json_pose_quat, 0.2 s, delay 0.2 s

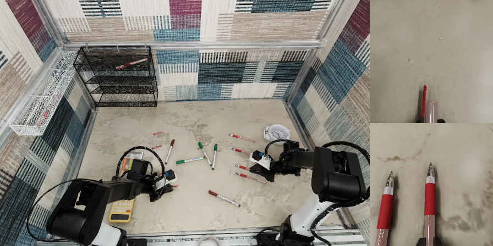R 297 -258 14, 27 69 -67, 93 -37 -1, 8. L 223 125 17, 16 -72 -68, -97 -23 1, 12. Camera -113 56 880, 63 -1 -78, -3 -100 -1
{"right": {"position": [0.297, -0.258, 0.014], "rotation": [0.231, -0.759, -0.510, -0.333], "gripper": 0.008}, "left": {"position": [0.223, 0.125, 0.017], "rotation": [0.254, 0.721, -0.564, 0.311], "gripper": 0.012}}

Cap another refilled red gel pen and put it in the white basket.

{"right": {"position": [0.295, -0.237, 0.071], "rotation": [0.233, -0.748, -0.527, -0.330], "gripper": 0.000}, "left": {"position": [0.234, 0.108, 0.072], "rotation": [0.210, 0.681, -0.603, 0.359], "gripper": 0.000}}
